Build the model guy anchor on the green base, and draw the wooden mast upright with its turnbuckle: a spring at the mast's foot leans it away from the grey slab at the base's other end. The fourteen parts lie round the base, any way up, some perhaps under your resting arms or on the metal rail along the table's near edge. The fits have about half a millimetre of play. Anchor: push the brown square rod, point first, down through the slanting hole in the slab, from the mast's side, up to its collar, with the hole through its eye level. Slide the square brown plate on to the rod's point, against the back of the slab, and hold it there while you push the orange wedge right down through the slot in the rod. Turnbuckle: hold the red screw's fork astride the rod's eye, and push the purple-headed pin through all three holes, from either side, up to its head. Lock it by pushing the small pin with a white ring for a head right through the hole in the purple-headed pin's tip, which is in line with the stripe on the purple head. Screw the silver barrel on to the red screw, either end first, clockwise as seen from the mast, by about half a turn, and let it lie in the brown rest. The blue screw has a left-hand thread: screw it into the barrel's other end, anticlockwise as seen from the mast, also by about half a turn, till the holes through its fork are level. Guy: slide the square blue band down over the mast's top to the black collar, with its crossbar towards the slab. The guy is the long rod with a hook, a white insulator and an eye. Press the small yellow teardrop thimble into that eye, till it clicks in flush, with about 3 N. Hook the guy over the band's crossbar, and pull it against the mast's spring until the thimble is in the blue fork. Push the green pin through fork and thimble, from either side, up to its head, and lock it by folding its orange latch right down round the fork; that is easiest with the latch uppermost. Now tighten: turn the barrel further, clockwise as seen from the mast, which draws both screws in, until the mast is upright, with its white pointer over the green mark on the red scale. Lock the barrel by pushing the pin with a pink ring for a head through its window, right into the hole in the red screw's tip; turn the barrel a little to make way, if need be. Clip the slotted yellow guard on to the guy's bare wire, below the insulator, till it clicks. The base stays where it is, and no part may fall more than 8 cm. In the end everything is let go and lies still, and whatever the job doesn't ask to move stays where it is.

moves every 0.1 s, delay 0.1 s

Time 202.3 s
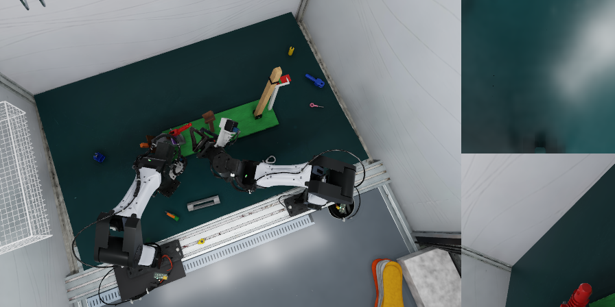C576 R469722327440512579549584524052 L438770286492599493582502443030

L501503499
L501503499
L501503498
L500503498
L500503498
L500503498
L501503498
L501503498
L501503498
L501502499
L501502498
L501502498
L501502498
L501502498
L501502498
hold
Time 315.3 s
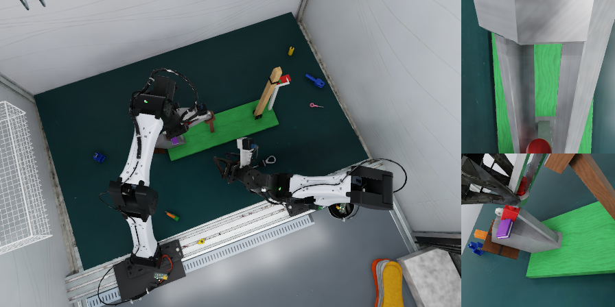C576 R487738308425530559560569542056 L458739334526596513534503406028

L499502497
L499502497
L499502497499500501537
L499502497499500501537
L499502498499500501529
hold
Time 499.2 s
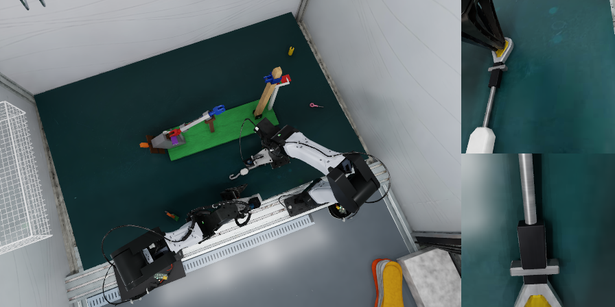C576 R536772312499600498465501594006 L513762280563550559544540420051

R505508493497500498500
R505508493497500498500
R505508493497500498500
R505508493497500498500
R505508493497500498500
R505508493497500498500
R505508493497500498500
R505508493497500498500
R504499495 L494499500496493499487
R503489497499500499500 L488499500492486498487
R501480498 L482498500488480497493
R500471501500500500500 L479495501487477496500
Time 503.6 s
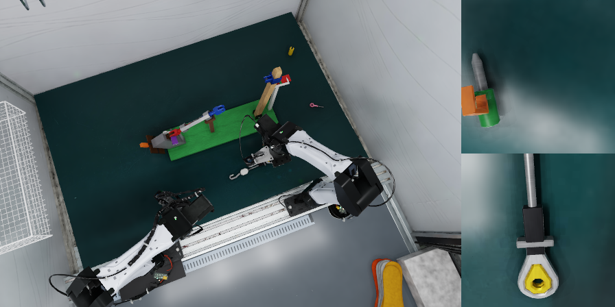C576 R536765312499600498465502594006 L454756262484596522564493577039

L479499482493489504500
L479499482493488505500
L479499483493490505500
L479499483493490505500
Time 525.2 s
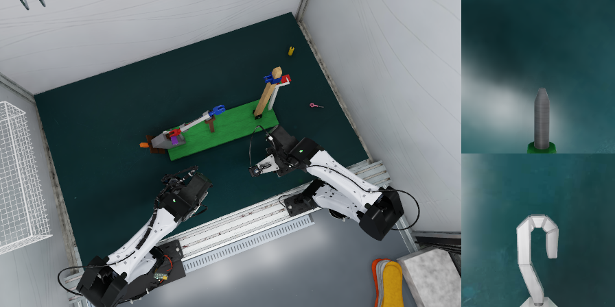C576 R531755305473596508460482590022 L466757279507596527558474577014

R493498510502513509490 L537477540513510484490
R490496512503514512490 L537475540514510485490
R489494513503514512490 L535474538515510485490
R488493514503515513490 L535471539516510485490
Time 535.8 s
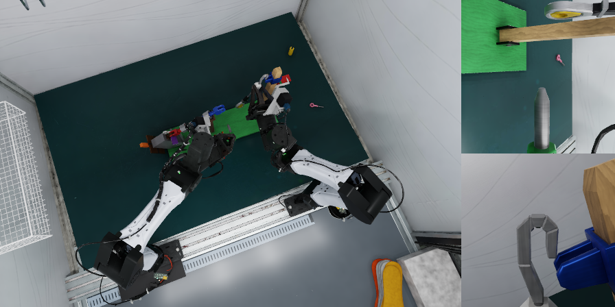C576 R517703356474486595584546530022 L497725320558555561554419521014

R502501501
R504501502
R503501502
hold
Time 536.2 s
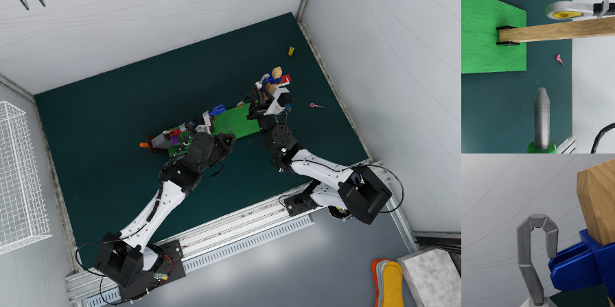C576 R518704356475486596584546529022 L497725320558555561554419521014

hold
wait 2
R498500499500498500490
R496500499500497500490
R497501499
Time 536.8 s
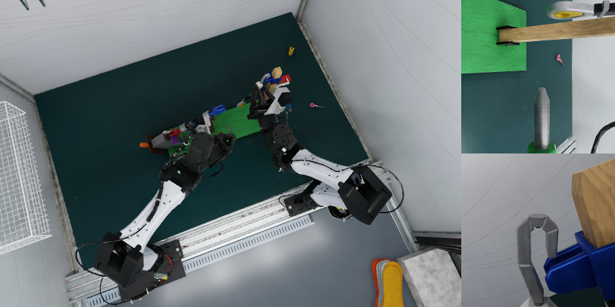C576 R518704356475485596584546529022 L497725320558555561554419521014

R497502500
R498502500
hold
hold
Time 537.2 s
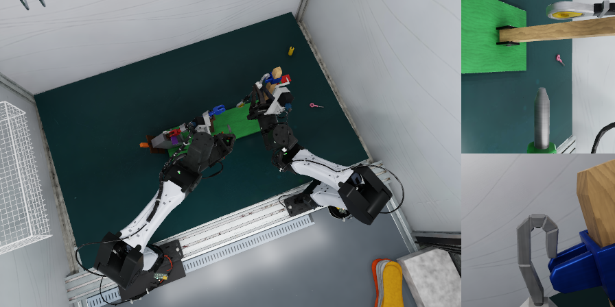C576 R517704356473485595583546530022 L497725320558555561554419521014

R501502501
R502503502
R504503502
R504503502
R504502502
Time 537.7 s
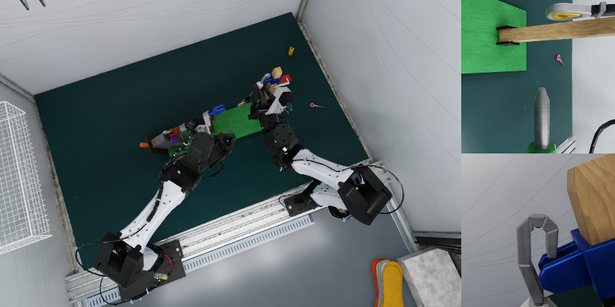C576 R519705357473486595584546530022 L497725320558555561554419521014

R504501502
R502500501
hold
hold
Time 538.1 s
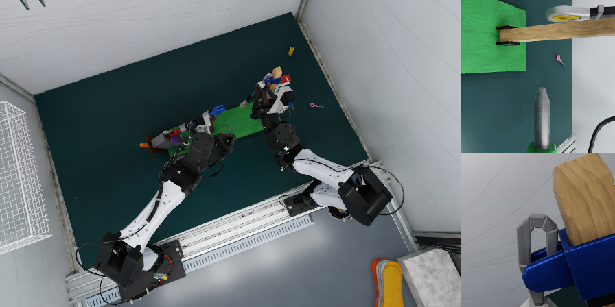C576 R520705357473486595584546530022 L497725320558555561554419521014

hold
R501501500501501501490
R501502500
R502503500
R502505501499502500490
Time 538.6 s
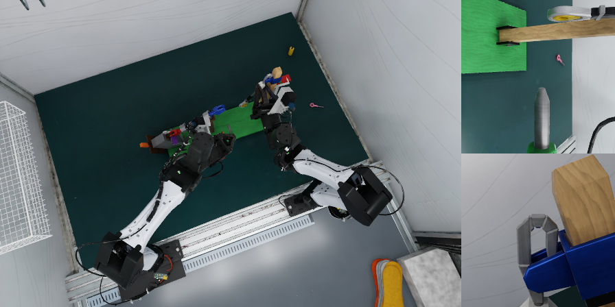C576 R520705357473485595583546531022 L497725320558555561554419521014

R500507501
R498510500
R496512499
R497514500
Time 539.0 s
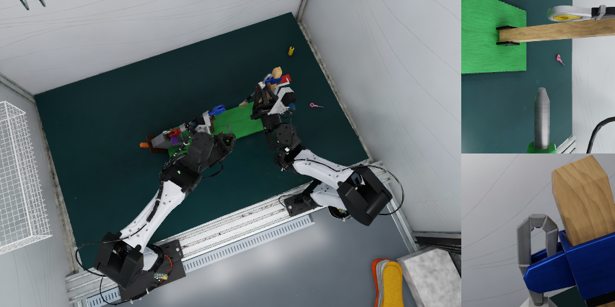C576 R520705357473484595583547532022 L497725320558555561554419521014

R497513500
R496512499
R495513499
R494514499
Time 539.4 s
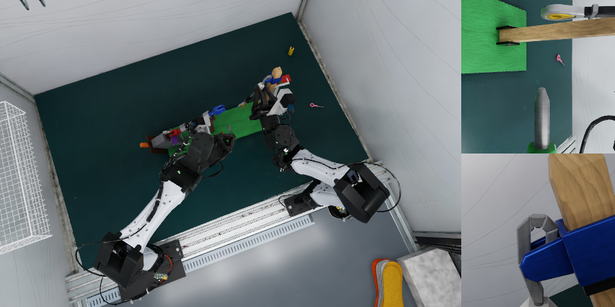C576 R519706357474484595583547531022 L497725320558555561554419521014

R495513499498501498490
R497509499
R498506500
R498506500
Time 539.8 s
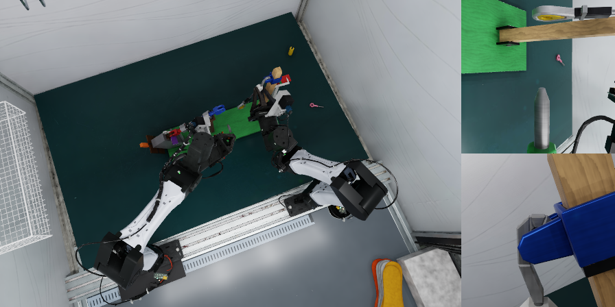C576 R519708357474485595583547530022 L497725320558555561554419521014

R498506500
R498506500
R498506500
R498506500
R497506500
R498506500
R498506500
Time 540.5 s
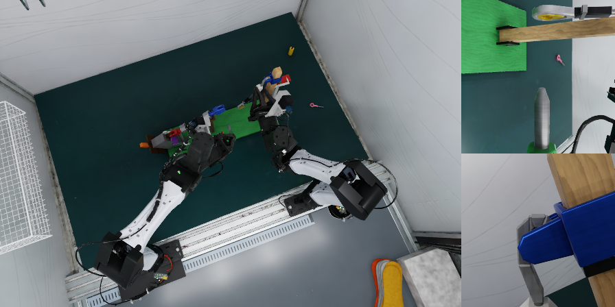C576 R519708357474484595583547530022 L497725320558555561554419521014

R498506500
R498506500
R498506500
R498505500
R499504500
hold
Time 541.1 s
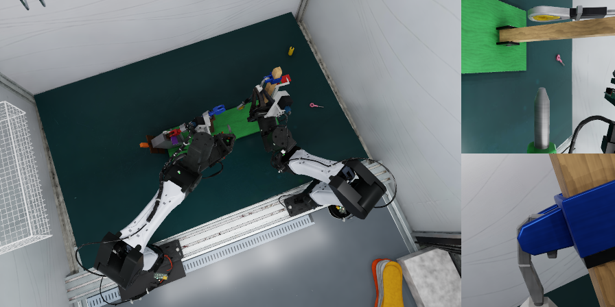C576 R518709357474485595583547530022 L497725320558555561554419521014

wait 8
R497501499498500503490 L499500504
R495500498497499507490 L498501508
R494499498496499511490 L497501511500499500490
R493498498495499514490 L497501514
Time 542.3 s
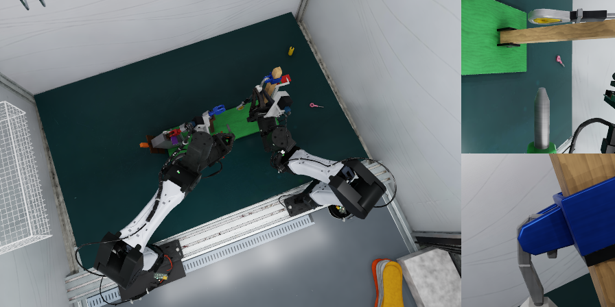C576 R518709356475485596582549529022 L496725321558554561554419522014

R493498498494500514490 L500501515501500501490
R494498498494500514490 L501501516
R495498499495499511490 L502500514
R496499499496499510490 L502499513
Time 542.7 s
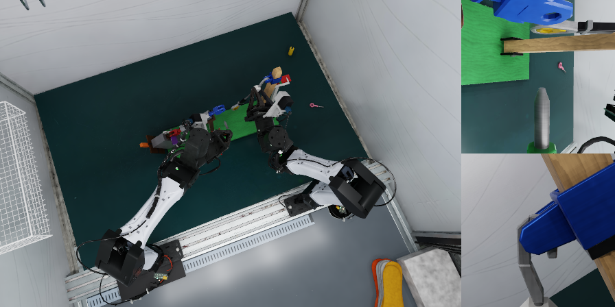C576 R517708356477486596576560527022 L494726324557555562554419522014

R496499499496499509490 L502499513501500500490
R496499499496500508490 L502500513
R496500499496500507490 L503501511
R497500499496500506490 L503500509
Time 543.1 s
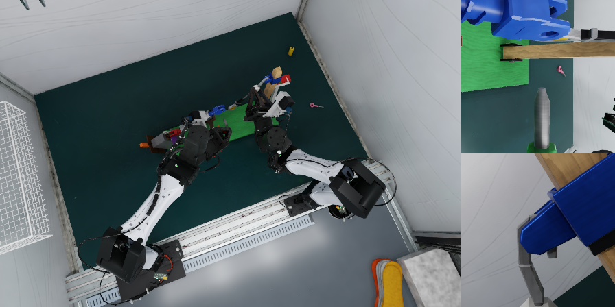C576 R516708356478486596571566526022 L494726326556555562554419522014

R497500499497499504490 L504499508
R498501499497499503490 L504499507
R498501499498499502490 L504499507
R498501499 L504499507
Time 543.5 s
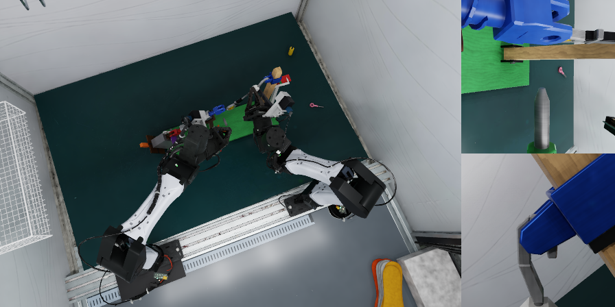C576 R516708356478487597569568525022 L494726326556555562554419522014

R498501499 L504499507
R498501499 L504499507
R498501499 L504499507
R498501499 L504499507
R498501500 L503500506
R499501500 L501500503
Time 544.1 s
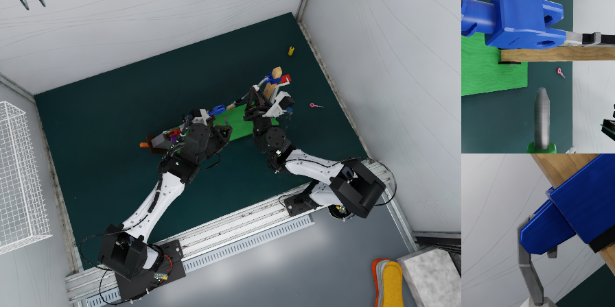C576 R515707356478486597568569525022 L494726327556554562554419522014

R499501500
R498501500
R499501500
R499502500
R499501500
R498501500
R498501500
R498501500
R499501500
R498501500
R499501500
R499501500
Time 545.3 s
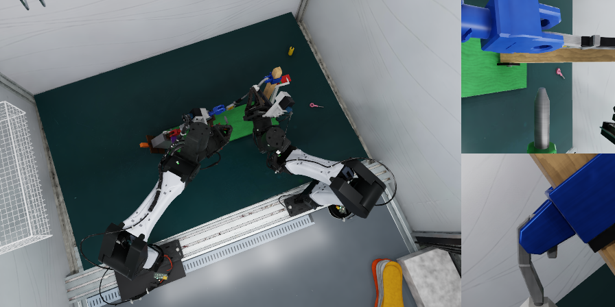C576 R515707356478487597567570525022 L494725328557554562554419521014

R499501500
R499501500
R499501500
hold
hold
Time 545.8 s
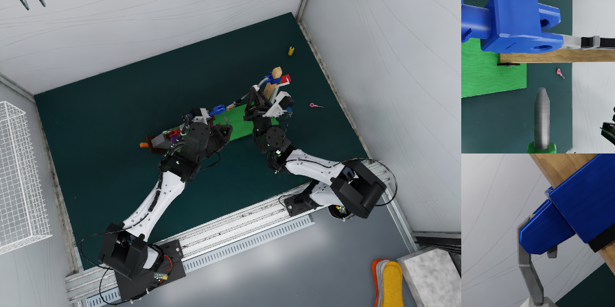C576 R515707356478487597568570524022 L494725328557554562554419521014

hold
hold
R499501499499500501490
R499500499499500503490
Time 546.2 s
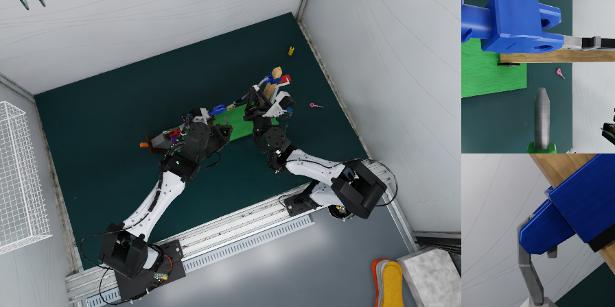C576 R515707356478488597567570524022 L494726328557554562554419521014

hold
hold
hold
hold
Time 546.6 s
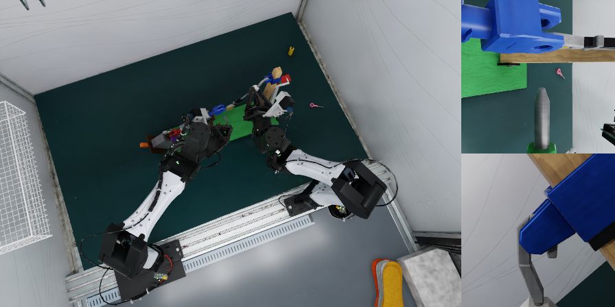C576 R515707355478488597566572524022 L494726328557554562554419521014

hold
hold
R498500499499500503490
R498498499498500507490
R498499499498500506490
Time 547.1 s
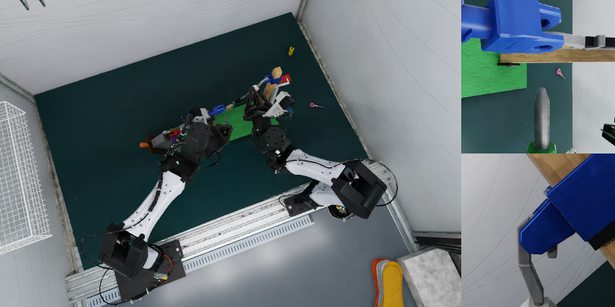C576 R515707355478488597564573523022 L494726328557554562554419521014

R499499499498500504490
hold
hold
hold
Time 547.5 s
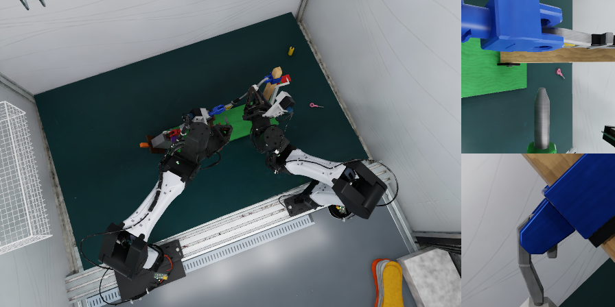C576 R515707355479489597561576522022 L494726328557554562554419521014

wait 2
R497503499
R494505498499498499490
R491507497498498499490
R489509496497497498490
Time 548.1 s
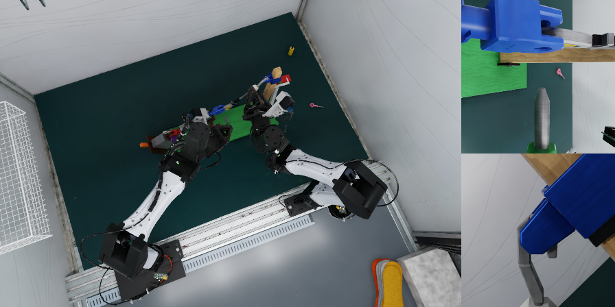C576 R514707355479489597561576522022 L494726328557554562554419521014

R488511496497497497490
R487513497497497497490
R487515497496496496490
R486518497496496496490
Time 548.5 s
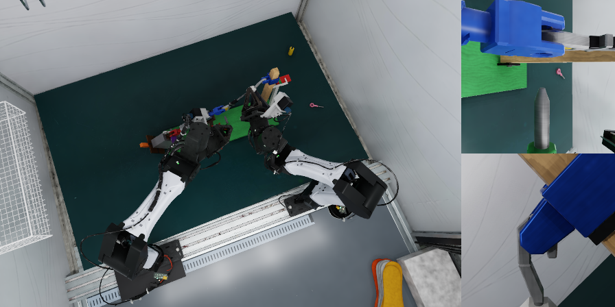C576 R513707354478490597560577522022 L494726328557554562554419521014

R485519497495495495490
R484521496495495494490
R483521496495495494490
R481523496495494494490
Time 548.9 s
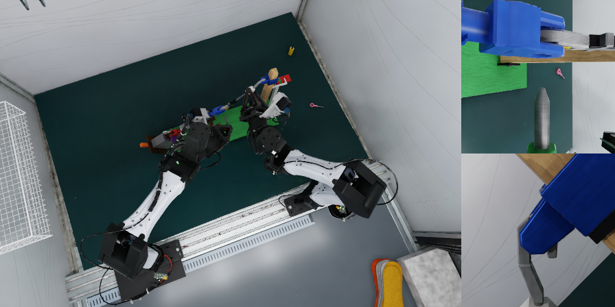C576 R512706354478490597559578521022 L494726328557554562554419521014

R480524495494493493490
R480525495494492493490
R480525495494492492490
R481525495495492492490
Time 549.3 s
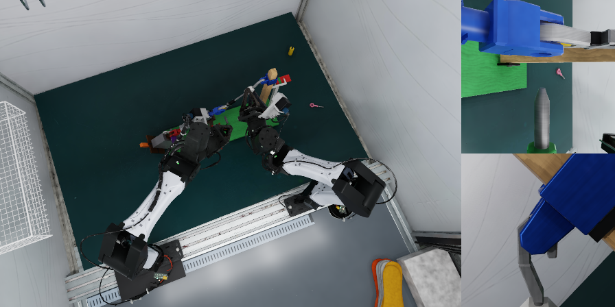C576 R511706354479491597558579520022 L494726328557554562554419521014

R482525496495492491490
R482525496495492491490
R482525496495492491490
R482525496495492491490
R482525496495492491490
R482525496495492491490
R482525496495492491490 L498499500498502500490
R482525496495492491490 L495498501497504500490
R482525496495492491490 L495499500496504501490
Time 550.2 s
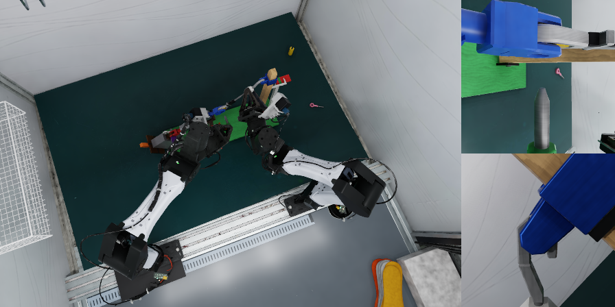C576 R511706354479491597558579520022 L494725328557554562554418521014

R482525496495492491490 L496503500496504502490
R482525496495492491490 L498508499496503502490
R482525496495492491490 L498510501496502502490
R482525496495492491490 L497509500496501502490
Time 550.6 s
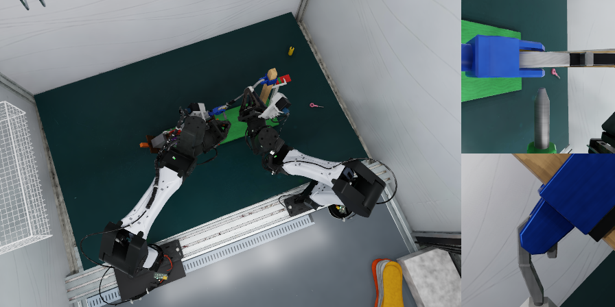C576 R511706354479491597558579520022 L493723330559554560554418520014

R482525496495492491490 L498506499497501501490
R482525496495492491490 L499504497
R482525496495492491490 L500505496
R482525496495492491490 L500505496
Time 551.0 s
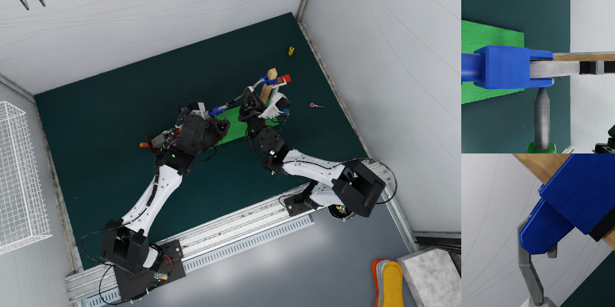C576 R511706354479491597558579520022 L492724331559554560554419521014

R482525496495492491490 L499505496
R482525496495492491490 L499505496
R482525496495492491490 L500505496
R482525496495492491490 L499505496
R482525496495492491490 L499505496
R482525496495492491490 L499505496
R482525496495492491490 L499505496
R482525496495492491490 L499505496
R482525496495492491490 L499505497
R482525496495492491490 L499504497
R482525496495492491490 L499503498
R482525496495492491490 L499503498
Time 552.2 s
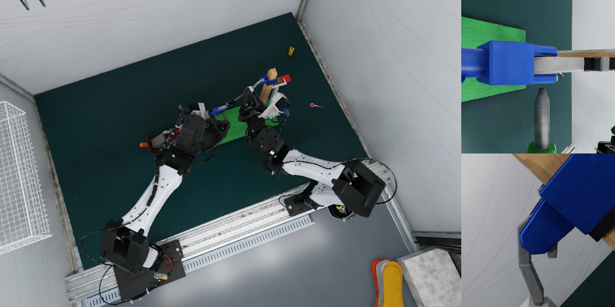C576 R511706354479491597558579520022 L493724331559555559555419521014

R482525496495492491490 L500502499
R482525496495492491490 L499502499
R482525496495492491490 L499502499
R482525496495492491490 L500502499
R482525496495492491490 L500502499
R482525496495492491490 L500502499
R482525496495492491490 L499502499
R482525496495492491490 L500502499
R482525496495492491490 L500502499
R482525496495492491490 L500502499
R482525496495492491490 L500502499
R482525496495492491490 L500502499
R482525496495492491490 L500502499
R482525496495492491490
R482525496495492491490
R482525496495492491490
R482525496495492491490
R482525496495492491490
R482525496495492491490
R482525496495492491490
R482525496495492491490
R482525496495492491490 L499501500
R482525496495492491490 L498501502
R482525496495492491490 L498501502
R482525496495492491490 L498501501
R482525496495492491490 L498501502
R482525496495492491490 L498501502
R482525496495492491490 L498501502
R482525496495492491490 L498501501
R482525496495492491490 L498501502
R482525496495492491490 L499501501
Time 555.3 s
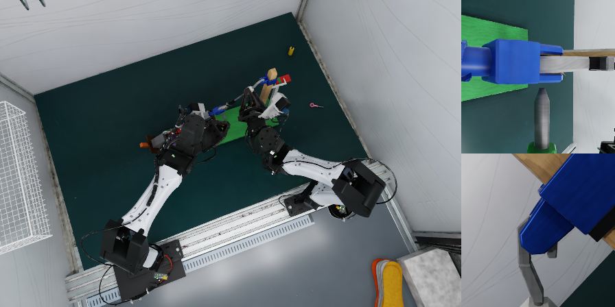C576 R511706354479491597558579520022 L492725331559556558555419522014

R482525496495492491490
R482525496495492491490
R482525496495492491490 L499501502
R482525496495492491490 L498501504
R482525496495492491490 L497501505
R482525496495492491490 L497499506
R482525496495492491490 L498497505
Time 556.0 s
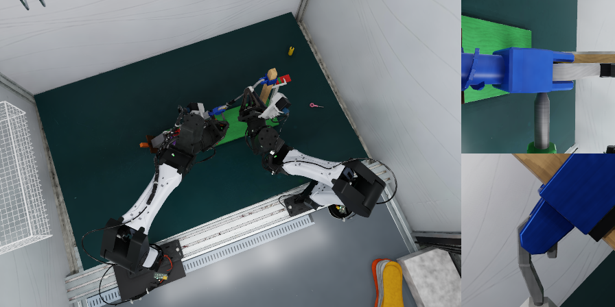C576 R511706354479491597558579520022 L492726331559557558555420522014

R482525496495492491490 L499495505
R482525496495492491490 L499494505
R482525496495492491490 L499493505
R482525496495492491490 L499493505
R482525496495492491490 L499493505
R482525496495492491490 L499493505
R482525496495492491490 L499493505
R482525496495492491490 L499493505
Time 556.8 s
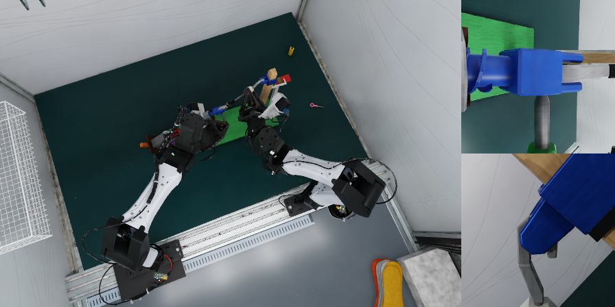C576 R511706354479491597558579520022 L491727331559557557556420523014

R482525496495492491490 L499493505
R482525496495492491490 L499494504
R482525496495492491490 L499495504
R482525496495492491490 L499495504
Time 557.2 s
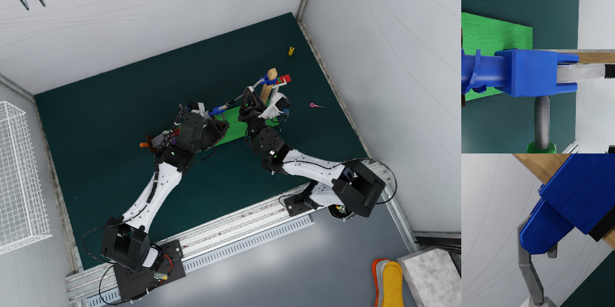C576 R511706354479491597558579520022 L492726331560557556555420523014

R482525496495492491490 L499495504
R482525496495492491490 L499495504
R482525496495492491490 L499495504
R482525496495492491490 L499495504
R482525496495492491490 L499495504
R482525496495492491490 L499496503
R482525496495492491490 L499496503
R482525496495492491490 L499497503
R482525495495492491490 L499497503
R482525495495492491490 L499497503
R482525496495492491490 L499497503
R482525496495492491490 L499497503
R482525495495492491490 L500497498
R482525495495492491490 L502497494
R482525495495492491490 L502497492
R482525495495492491490 L502498491
R482525495495492491490 L503498489
R482525495495492491490 L504497486
R482525495495492491490 L504497483
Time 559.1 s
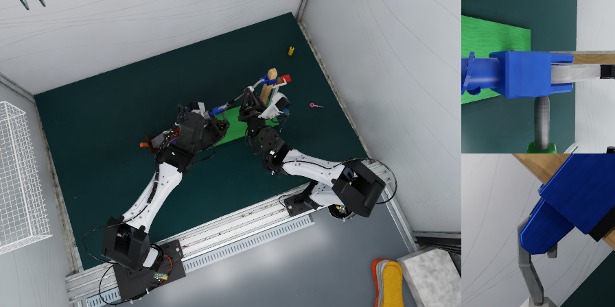C576 R511706354479491597558579520022 L492726332559557558556420522014

R482525495495492491490 L504497480
R482525496495492491490 L504498481
R482525496495492491490 L504500482
R483525496495492491490 L504502483497501499490
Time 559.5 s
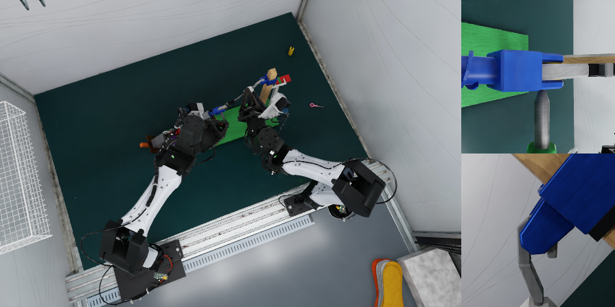C576 R511706354479491597558579520022 L491725331558555561555419520014

R482525496495492491490 L505503483497501499490
R482525496495492491490 L504503483497502499490
R483525496495492491490 L504503483496502499490
R483525496495492491490 L504503483496502499490
